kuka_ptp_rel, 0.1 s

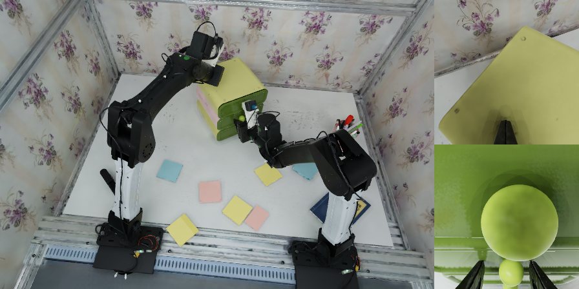R joints 33 111 51 40 2 1, 433 -22 115, 80 50 -33, 52 -85 -1, 44. L joints -22 119 115 -40 -1 0, 528 89 240, 68 -27 -68, -37 -93 0, 0. Camera -196 28 875, 56 3 -83, 9 -100 2

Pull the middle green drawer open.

R: PTP_REL {A1 -0.15, A2 0.16, A3 -0.53, A4 1.25, A5 0.04, A6 -0.32}
R: GRIP(0.0)
L: GRIP(0.6)
